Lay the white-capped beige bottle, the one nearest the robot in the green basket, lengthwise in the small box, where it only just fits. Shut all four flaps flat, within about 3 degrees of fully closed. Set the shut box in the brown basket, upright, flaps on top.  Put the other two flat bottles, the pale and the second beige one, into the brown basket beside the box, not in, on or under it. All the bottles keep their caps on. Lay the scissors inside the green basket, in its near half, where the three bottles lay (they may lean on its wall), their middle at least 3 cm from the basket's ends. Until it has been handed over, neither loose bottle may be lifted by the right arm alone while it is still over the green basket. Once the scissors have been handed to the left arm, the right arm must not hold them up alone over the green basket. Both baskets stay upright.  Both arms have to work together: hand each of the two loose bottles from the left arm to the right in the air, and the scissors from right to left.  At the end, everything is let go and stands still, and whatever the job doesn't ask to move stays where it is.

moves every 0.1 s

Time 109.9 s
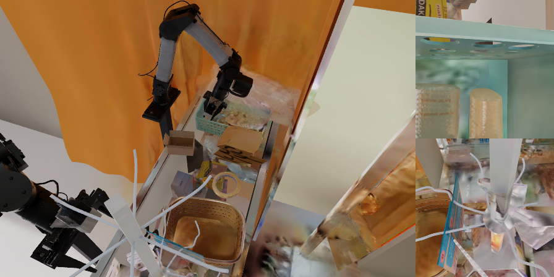C550 R454630292579554472465503406094 L498701444461588473411471535029

L498501497
L498501497
L498501497
L498501497
L498501497
L498501498
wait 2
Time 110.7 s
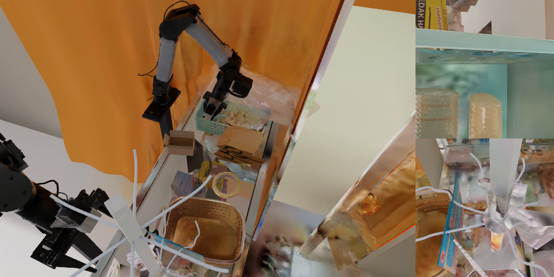C550 R454630292579554472465503406094 L497701443461588472411471535029

hold
hold
L500500500500500500478
L500500500500500500478
L500500500500500500488
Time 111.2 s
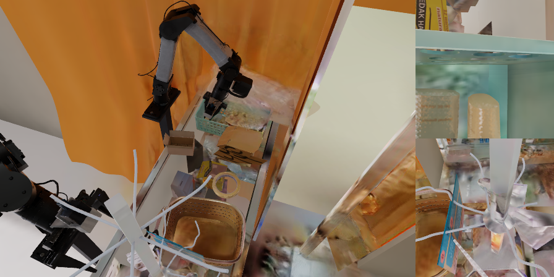C550 R454630292579554472465503406094 L497701443461588472411471535020

L500500500500500500489
L499500500500500500489
L502485499
L505471498
